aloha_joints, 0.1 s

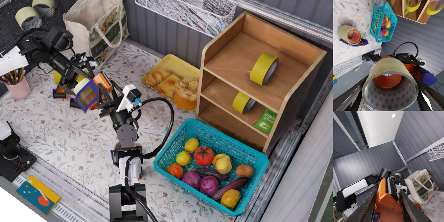R joints 38 71 34 67 -20 42, 251 -33 384, 42 76 49, 87 -19 -46, 46. L joints -19 81 82 -52 64 -63, 250 56 316, -3 -94 -35, 35 -34 87, 85. Camera -249 -593 1248, 49 33 -81, 55 -83 -1
[-0.332, 1.420, 1.423, -0.902, 1.125, -1.096, 0.95, 0.669, 1.235, 0.598, 1.176, -0.355, 0.741, 0.52]

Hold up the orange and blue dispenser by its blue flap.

[-0.327, 1.444, 1.455, -0.947, 1.154, -1.061, 0.90, 0.659, 1.238, 0.604, 1.203, -0.381, 0.771, 0.05]
